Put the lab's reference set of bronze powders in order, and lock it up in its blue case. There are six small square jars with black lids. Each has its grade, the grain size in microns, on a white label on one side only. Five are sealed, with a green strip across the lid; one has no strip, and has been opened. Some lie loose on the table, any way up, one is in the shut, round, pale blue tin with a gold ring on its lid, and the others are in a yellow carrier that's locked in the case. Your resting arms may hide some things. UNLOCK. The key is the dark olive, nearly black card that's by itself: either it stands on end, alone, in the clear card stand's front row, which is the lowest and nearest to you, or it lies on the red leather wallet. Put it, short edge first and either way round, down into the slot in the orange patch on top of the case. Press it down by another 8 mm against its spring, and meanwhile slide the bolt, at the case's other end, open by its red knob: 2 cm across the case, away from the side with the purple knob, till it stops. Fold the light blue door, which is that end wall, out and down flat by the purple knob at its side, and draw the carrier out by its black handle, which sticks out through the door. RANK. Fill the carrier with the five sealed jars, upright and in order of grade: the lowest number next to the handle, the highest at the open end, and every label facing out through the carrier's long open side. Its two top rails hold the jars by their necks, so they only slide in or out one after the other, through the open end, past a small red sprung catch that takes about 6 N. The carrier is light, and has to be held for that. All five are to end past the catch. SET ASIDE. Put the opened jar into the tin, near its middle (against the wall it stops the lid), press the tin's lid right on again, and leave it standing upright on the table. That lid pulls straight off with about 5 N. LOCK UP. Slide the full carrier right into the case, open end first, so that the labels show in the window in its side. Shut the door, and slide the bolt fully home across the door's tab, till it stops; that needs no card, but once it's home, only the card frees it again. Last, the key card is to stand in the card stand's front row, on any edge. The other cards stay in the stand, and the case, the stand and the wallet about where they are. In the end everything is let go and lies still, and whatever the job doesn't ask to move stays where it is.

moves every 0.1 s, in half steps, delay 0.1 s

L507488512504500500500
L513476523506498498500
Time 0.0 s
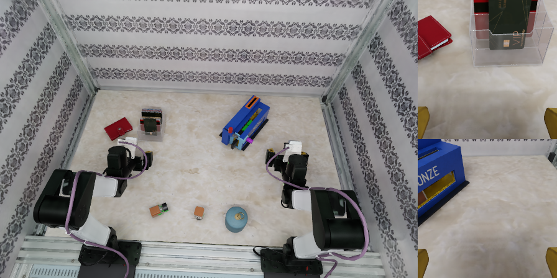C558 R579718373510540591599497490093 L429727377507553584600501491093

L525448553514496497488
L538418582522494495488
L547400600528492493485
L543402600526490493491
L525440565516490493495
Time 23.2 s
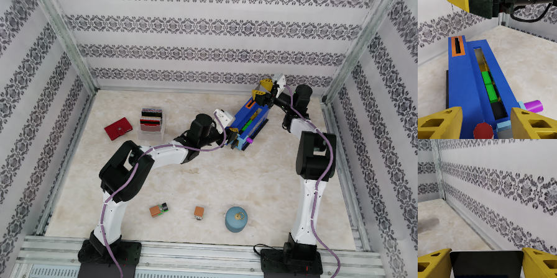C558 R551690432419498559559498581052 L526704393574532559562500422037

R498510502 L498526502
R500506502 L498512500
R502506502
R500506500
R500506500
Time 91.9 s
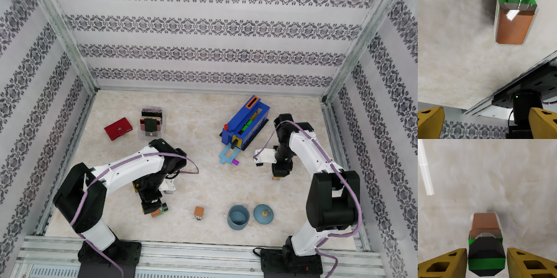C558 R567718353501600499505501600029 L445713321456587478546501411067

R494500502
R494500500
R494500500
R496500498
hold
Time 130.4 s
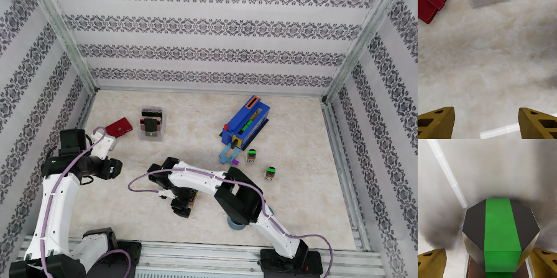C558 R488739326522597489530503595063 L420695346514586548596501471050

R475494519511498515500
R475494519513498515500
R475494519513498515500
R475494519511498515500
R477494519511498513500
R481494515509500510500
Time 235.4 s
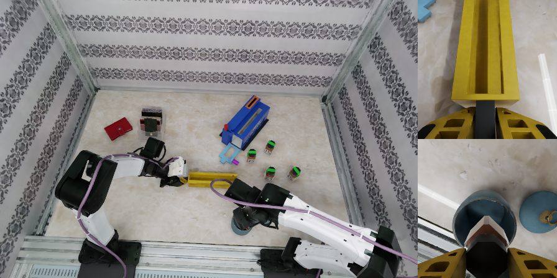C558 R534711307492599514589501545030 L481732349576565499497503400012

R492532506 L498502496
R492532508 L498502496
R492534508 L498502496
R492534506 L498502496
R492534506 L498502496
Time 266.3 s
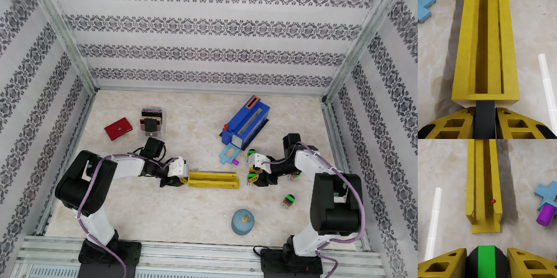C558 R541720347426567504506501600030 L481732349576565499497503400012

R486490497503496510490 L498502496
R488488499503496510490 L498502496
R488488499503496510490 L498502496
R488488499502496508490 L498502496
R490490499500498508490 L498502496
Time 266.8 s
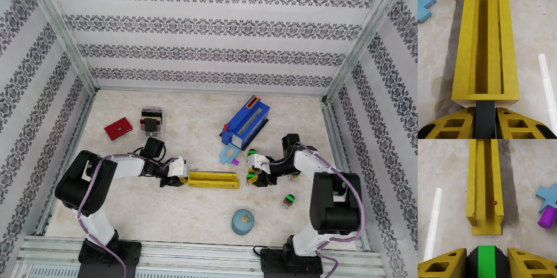C558 R540720347425566504505500600030 L481732349576565499497503400012

R492492498 L498502496
R496496498 L498502496
L498502496
L498502496
L498502496
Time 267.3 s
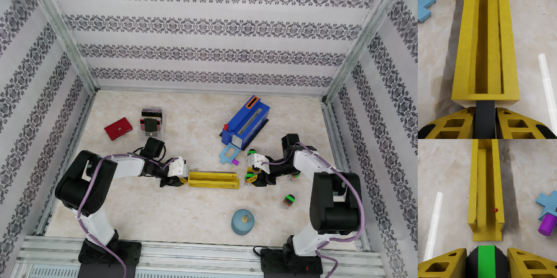C558 R539719347423564503504500600029 L481732349576565499497503400012

L498502496
R488504501 L498502496
R480508501 L498502496
R476510501 L498502496
R480510505 L498502496
R488508509 L498502496
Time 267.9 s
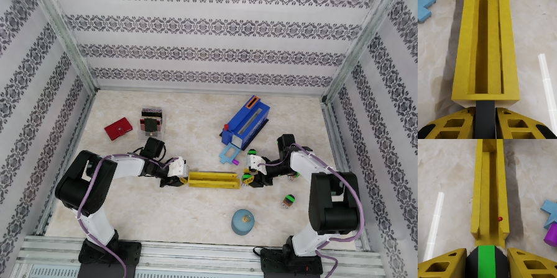C558 R536720346423564502502500600029 L481732349576565499497503400012

R492510508 L498502496
R494514508 L498502496
R492518506 L498502496
R492520506 L498502496
R496514506 L498502496
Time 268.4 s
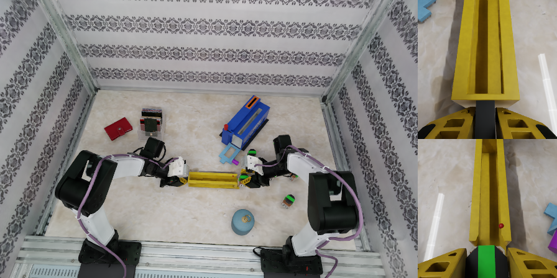C558 R533722346423563501502500600029 L481732349576565499497503400012

R500508508 L498502496
R502504508 L498502496
R502504506 L498502496
R502504506 L498502496
R502506504 L498502496
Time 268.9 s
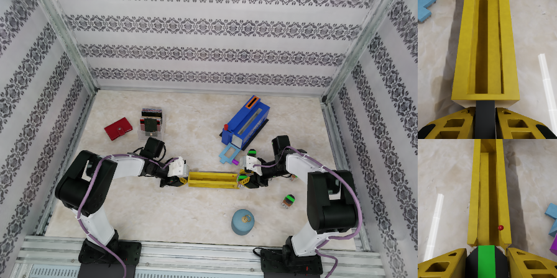C558 R533723347423563502503500600029 L481732349576565499497503400012

R502506502 L498502496
R502506502 L498502496
R502504500 L498502496
R502502500 L498502496
R502502500 L498502496
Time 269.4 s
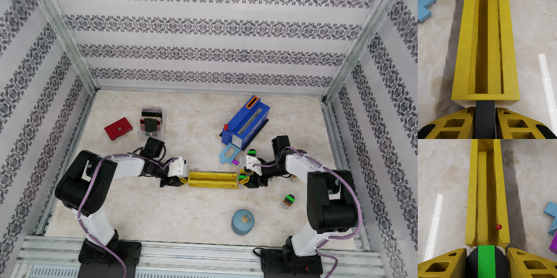C558 R533723347423564503504501600029 L481732349576565499497503400012

L498502496
L498502496
L498502496
R500506502 L498502496
R498514504 L498502496
R498514502 L498502496
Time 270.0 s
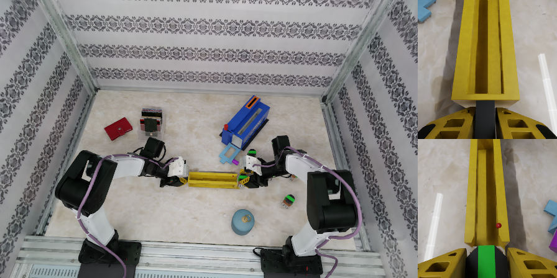C558 R533724347423564503504501600030 L481732349576565499497503400012

R500510502 L498502496
R490506501 L498502496
R482506501 L498502496
R474506499 L498502496
R472504499498500500490 L498502496
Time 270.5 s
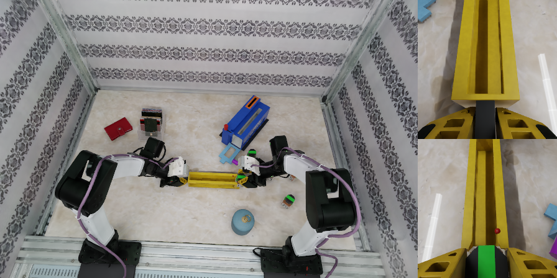C558 R531724348423564503503500600029 L481732349576565499497503400012

R470500500500498506490 L498502496
R470494500503494512490 L498502496
R468492502503494514490
R464490502503494514490
R464490500503494514490 L498502496
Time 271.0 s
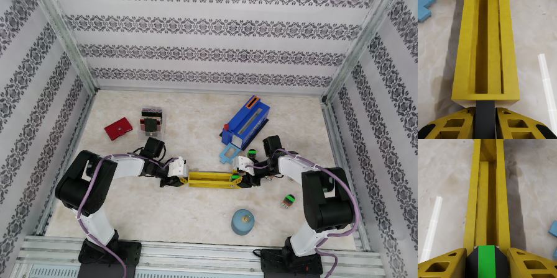C558 R526724348422562502501498600029 L481732349576565499497502400012

R466490502503496512490 L498502496
R466492502503496510490
R464492502502496508490
R464492502502496508490
R466492502502498508490
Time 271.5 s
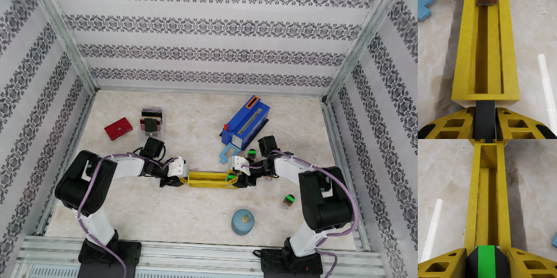C558 R522724348421561501500499600030 L481732349576565499497502400012

R474494503502498506490
R482494503502498506490
R484494503502498506490
R488494503502498506490
R492494502502498506490
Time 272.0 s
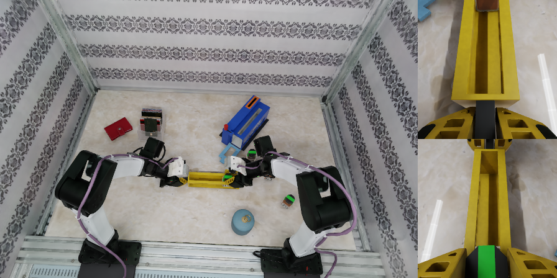C558 R519724348421561501500499600030 L481732349576565499497502400012

R492494502502498506490
R492494502502498506490
R492494502502498506490
R492494502502498506490
R496498502500504498518
R500502502495508490518
R510488501495508490516
R530476502495508488500
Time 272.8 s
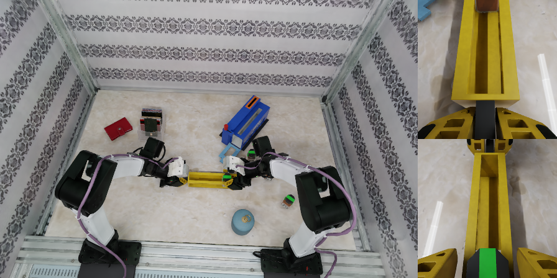C558 R518724348420560501500499600045 L481732349576565499497502400012

R554450503499508490500
R572424504501506490500
R608424502503526490500
R634440493502542492500
R657468476494560492506
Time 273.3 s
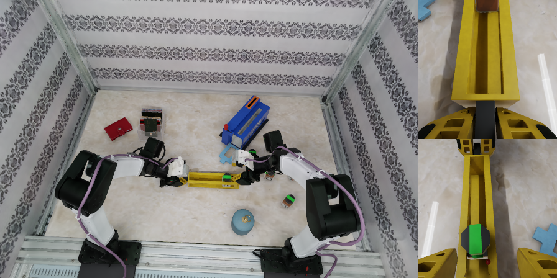C558 R528716351422561510510497599046 L481732349576565499497502400012

R665494467490568493506
R665504469488572495507
R663504474488576495505
R663504476488578497506
R661504476488578497500
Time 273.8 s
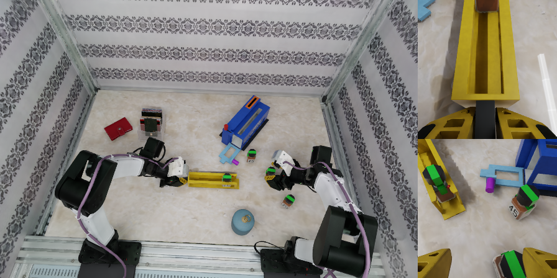C558 R561713350435561545555497584056 L481732349576565499497502400012

R661506476488578499506
R661506476490578499500
R609504480492554496500
R559500487494530492500
R522498493496512492500
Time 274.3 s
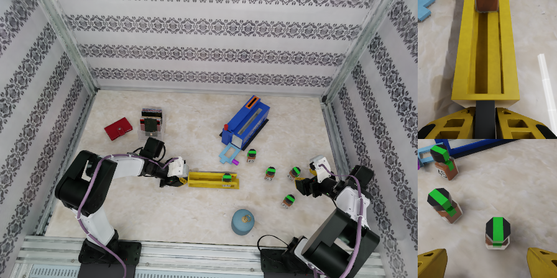C558 R590714347459561568587502550062 L481732349576565499497502400012

R514498491496508492500
R514498491496506492500
R512498491496506492500
R510500491496506492500
R506500492496504494500
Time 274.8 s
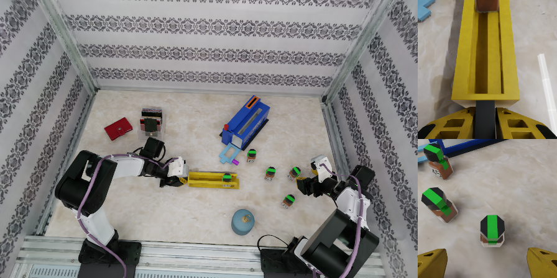C558 R591713347462562568588501548062 L481732349576565499497502400012

R504502492
R500506494
R496506494
R496504496
R496502496
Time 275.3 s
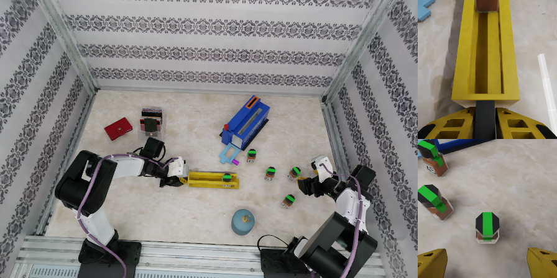C558 R592713346465564568588498547062 L481732349576565499497502400012

R496502498
hold
hold
hold
R493520516
R488536531
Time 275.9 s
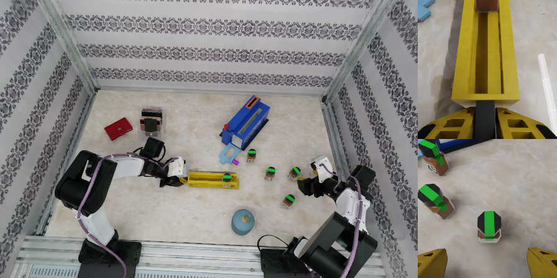C558 R592713346465564568588499547062 L481732349576565499497502400012

R490538533
R498532542
R508522546508502494500
R506522546510502493500
R506520542508502494500
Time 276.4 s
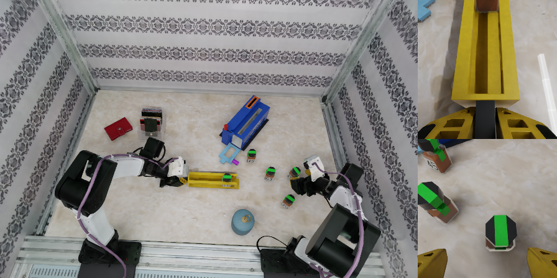C558 R588720349462566565588504548062 L481732349576565499497502400012

R506514538508502494500
R508508536510502493500
R508508534510502493500
R506510530508502494500
R504510530508500496500
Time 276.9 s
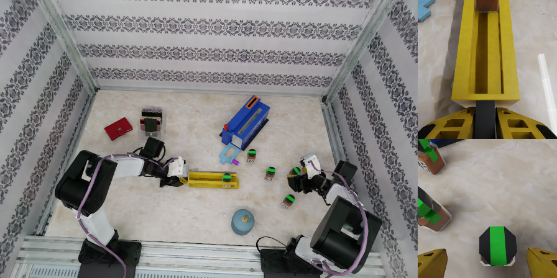C558 R587724353462566565588504547062 L481732349576565499497502400012

R504508530508500496500
R505506526508500496500
R507500522508500494500
R507498518508500494500
R507500516506500494500
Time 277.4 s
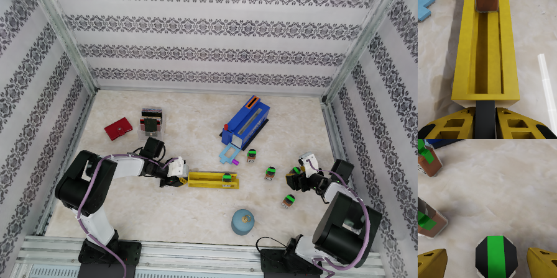C558 R587726355462565566588504547062 L481732349576565499497502400012

R507500516506500496500
R507500516506500496500
R507500514506500496500
R505498510506500496500
R502496506
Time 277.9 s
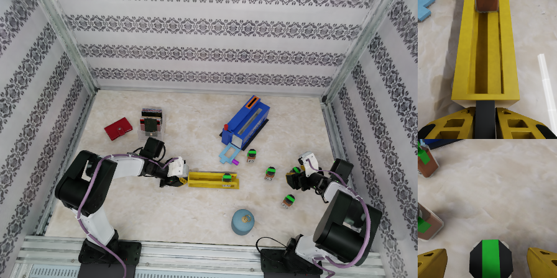C558 R587726356463565567588502547062 L481732349576565499497502400012

hold
hold
hold
hold
R500500498498500500460
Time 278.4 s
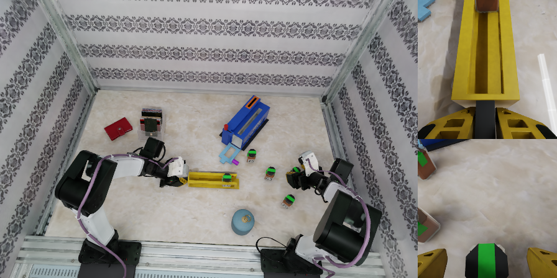C558 R587726357464564568588500547062 L481732349576565499497502400012

R500500498498500500460
R500500500500500500460
R500500500500500500472
R500500500500500500472
R500500500500500500472
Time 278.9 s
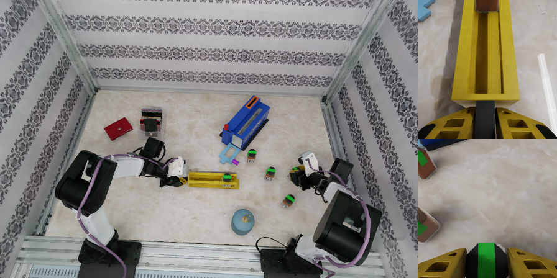C558 R587726357464564568588500547030 L481732349576565499497502400012

R500486498
R500470498
R491440484498498500490
R485408475500494500490
R465388450502486498490
R446388425500480498490
R415420414494456500490
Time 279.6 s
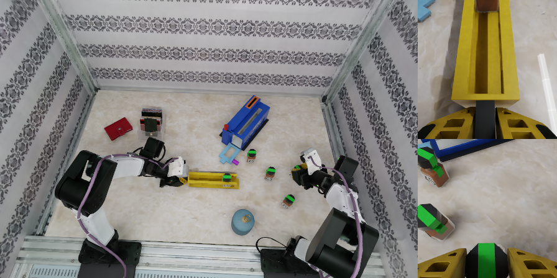C558 R586716354465565567588498548030 L481732349576565499497502400012

R398446419488434503490
R383470438488412505490
R373482446490398505490
R371490453494392508490
R376490456499392512490
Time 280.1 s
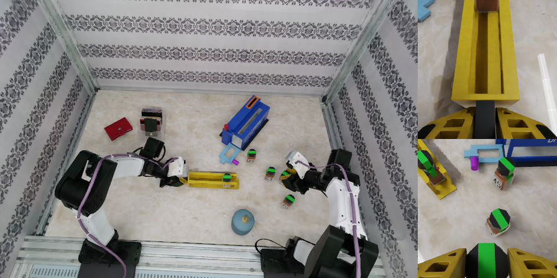C558 R567707343443570542558498581030 L481732349576565499497502400012

R381506478503410516490
R386522500505428518490
R397546527503452518490
R411560559507468516490
R445536561513484513490
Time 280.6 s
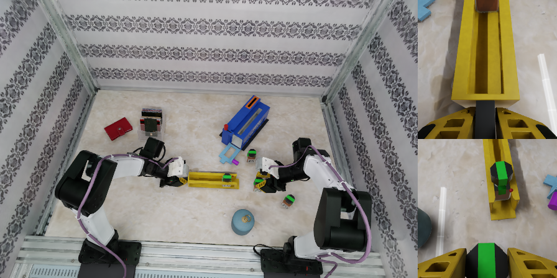C558 R545717341428569503509505599030 L481732349576565499497502400012

R471504550515494513490
R488476535513500513490
R489472525509502514490
R491474516505502512490
R491478511501502512490
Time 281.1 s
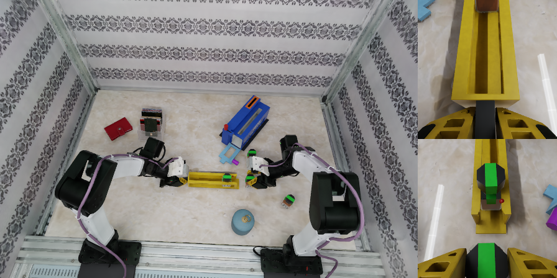C558 R540722346427568502502500600030 L481732349576565499497502400012

R492480508501502510490
R496486504498500508490
R498494500
hold
R502504492
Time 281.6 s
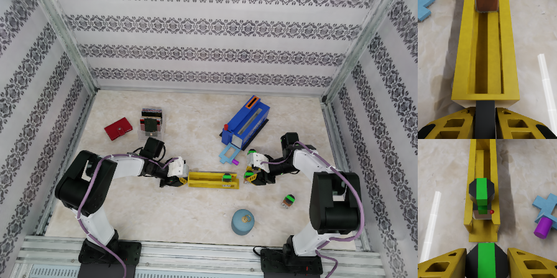C558 R539719348423564504503498600030 L481732349576565499497502400012

R501506490
R502504492
R502504492
R502502494
hold
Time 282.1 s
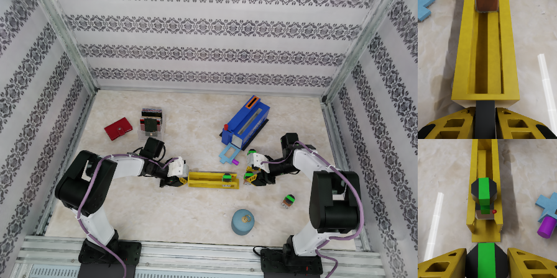C558 R539719348423564502503500600030 L481732349576565499497502400012

hold
hold
hold
hold
R490506503
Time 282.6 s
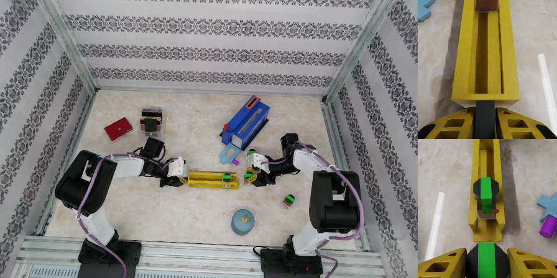C558 R539719347423564502503501600030 L481732349576565499497502400012

R482510503
R476512503502502498490
R474514503
R480516503
R486518505
R488518507504504498490
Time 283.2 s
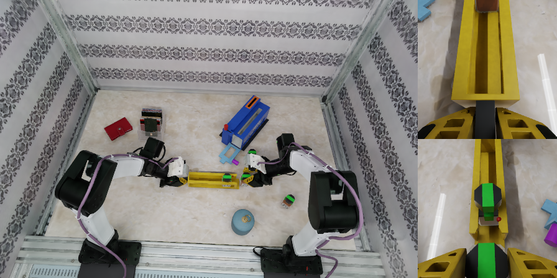C558 R536720347423564501503502600030 L481732349576565499497502400012

R488522505
R488524505
R490520505
R492518504
R494516502
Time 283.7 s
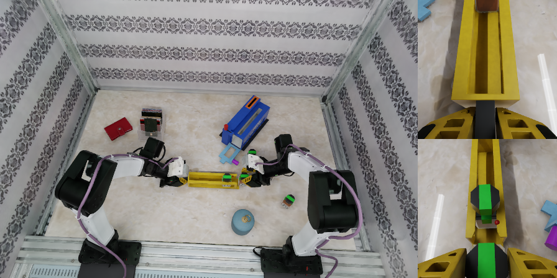C558 R534722347423563502504501600030 L481732349576565499497502400012

R496516502
R496516500
R496516500
R498512500
R500508504
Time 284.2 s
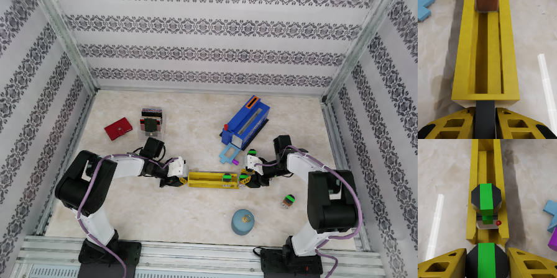C558 R534723347423564502504502600030 L481732349576565499497502400012

R500504504
hold
hold
hold
hold
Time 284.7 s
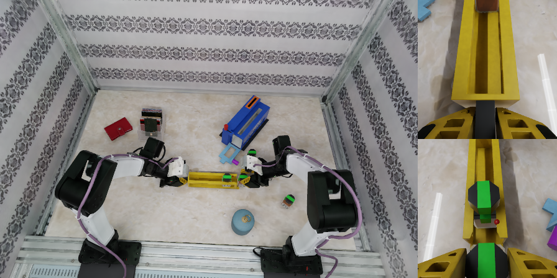C558 R534724348424564503505501600030 L481732349576565499497502400012

hold
R498502498
R498506500
R496510500
R496512502
R496508502
R498508502
R490506501
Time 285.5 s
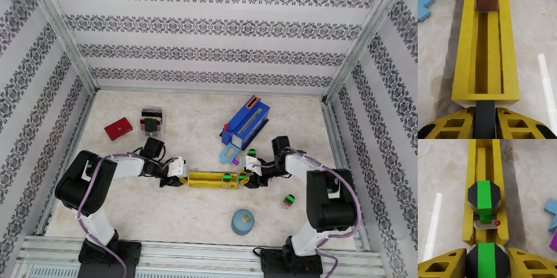C558 R533725348423564503504500600030 L481732349576565499497502400012

R480506501
R472506499500498502490
R470504500
R470498502500496508490
R468494502503494512490
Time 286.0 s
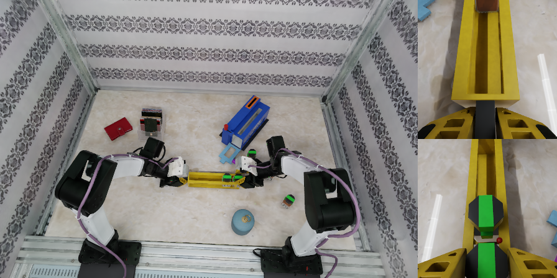C558 R529725348423563502502499600030 L481732349576565499497502400012

R466492502503494514490
R464490502503494514490
R464490502503494512490
R464490502503496510490
R464490502503496510490
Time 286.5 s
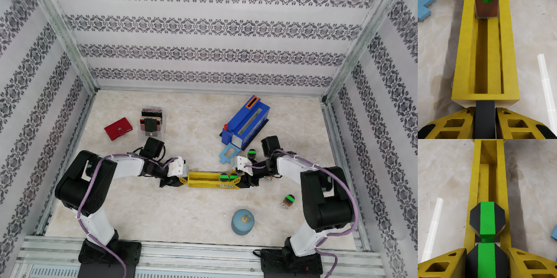C558 R524724348421561501500499600030 L481732349576565499497502400012

R466492502502498508490
R468492504502498508490
R468494504502498506490
R474494503504498506490
R480494503502498506490
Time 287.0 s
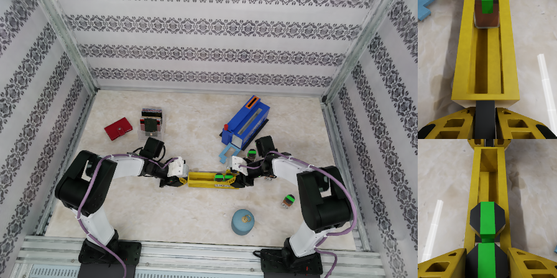C558 R520724348421561501500499600030 L481732349576565499497502400012

R488494503502498506490
R490494503504498506490
R490494503504498506490
R490494503504498506490
R490494503504496506490
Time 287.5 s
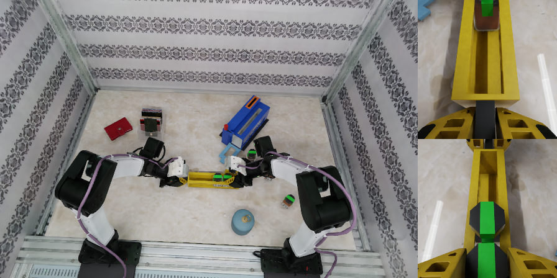C558 R519724348420561501501499600030 L481732349576565499497502400012

R490494503504496506490
R490494503504496506490
R494498502500502498518
R500502502497508490518
R512488501497508490516
R530474504497508490500
R554446507499506490500
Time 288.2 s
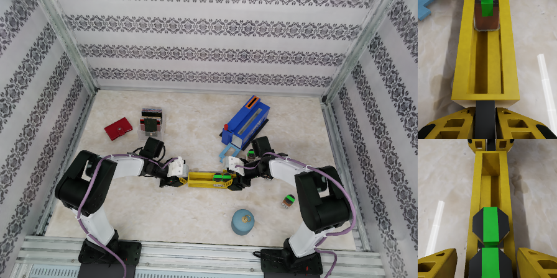C558 R517725347421561500501500600046 L481732349576565499497502400012

R571420508502506492500
R596420539506504494505
R615436554504500494505
R626466570498496494509
R628490568490492497507
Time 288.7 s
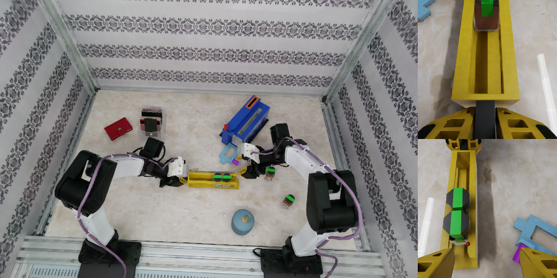C558 R533714358423563509507495600052 L481732349576565499497502400012

R623500560488490499509
R619494558488488501506
R577486524490490503500
R537484488488490503500
R508484458484492503500
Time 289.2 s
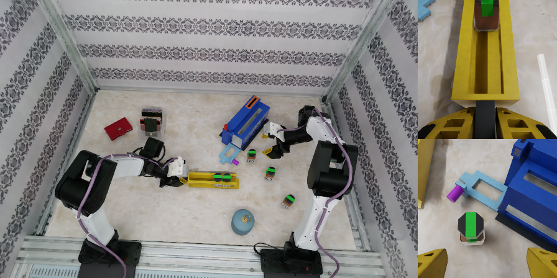C558 R556715378424565510507494600061 L481732349576565499497502400012

R498484464486492503500
R501484474488496501500
R501486478490496501500
R501488480490498501500
R501492482490498501500
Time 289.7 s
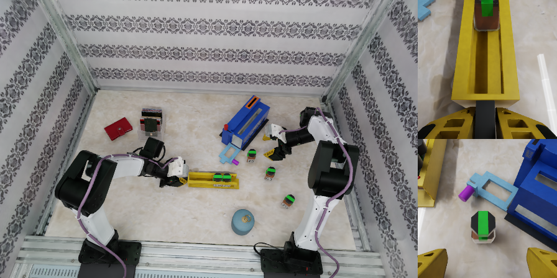C558 R556714375424564505504496600061 L481732349576565499497502400012

R501494486492500500500
R503498490
R504500494
R504502498
hold
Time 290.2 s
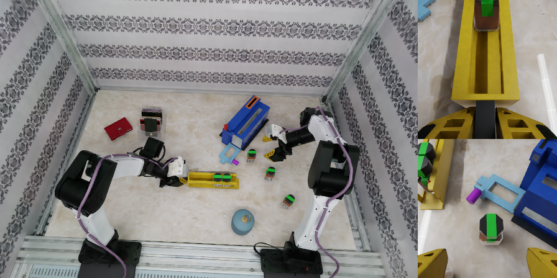C558 R556713373423564502503500600062 L481732349576565499497502400012

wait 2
R494508504
R486516509
R483522513
R479530517
R483528515
R491528512
